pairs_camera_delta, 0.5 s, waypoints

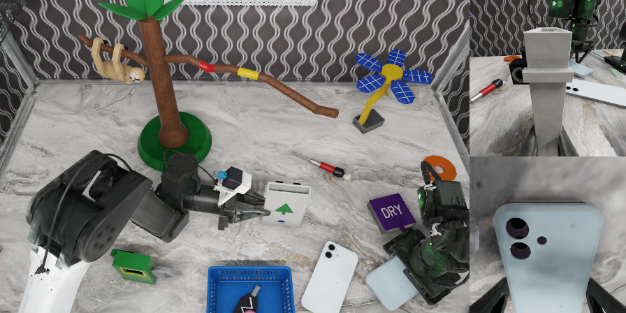R 335 227 692, 5 51 86, 50 73 -47, 77. L 62 104 727, 99 14 0, -12 82 -57, 20. Camera 714, 1 -57 -82

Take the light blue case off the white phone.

R: position x=+1 y=+3 z=-1 rotation rx=-0.4 ry=+0.8 rz=-1.1 grip=-41 | L: rotation rx=+0.1 ry=+0.1 rz=+0.0 grip=-20
